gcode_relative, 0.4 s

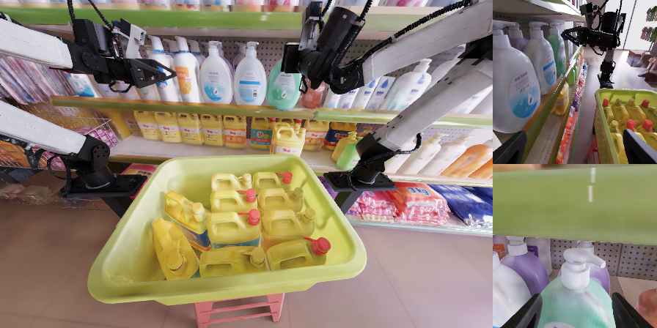R 263 -194 505, 99 4 15, 4 -100 3, 66. L 203 219 447, 6 -100 -7, -100 -6 2, 94. Camera -326 -5 495, 79 -5 -61, -5 -100 2

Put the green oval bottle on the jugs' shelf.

T1 G91 G1 X27.7 Y2.0 Z1.2 A-0.2 B-1.3 C0.0 S65.8
